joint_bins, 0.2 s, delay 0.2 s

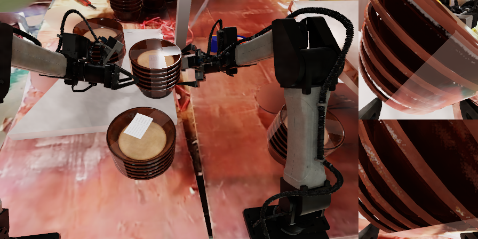R joints 6 130 85 0 -63 -88, 493 -105 96, 22 92 -32, 73 6 68, 94. L joints -12 130 83 3 69 8, 453 49 98, 5 -97 -25, -82 -18 54, 92. Camera -88 -3 554, 61 -13 -78, -13 -99 7

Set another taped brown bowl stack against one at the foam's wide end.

126 129 131 123 126 124 255 131 126 128 121 129 135 250
